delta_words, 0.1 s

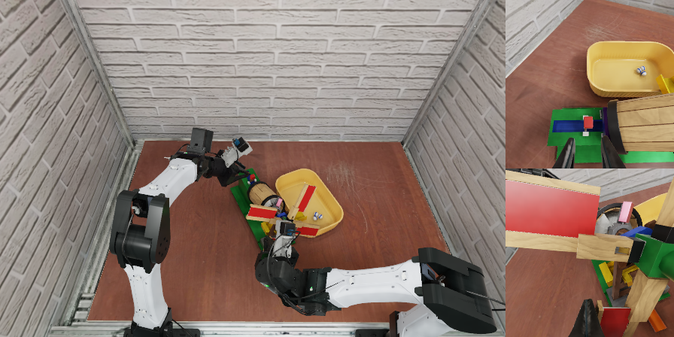R 42 750 357, -27 39 88, 93 34 14, 0. L -27 732 589, 73 59 34, 42 0 -91, 23. Camera 901, 0 77 63, 100 0 0

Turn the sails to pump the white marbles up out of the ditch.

R right 4 down 5 tipaway 1 cw 1 tipleft 3 L right 0 close 1
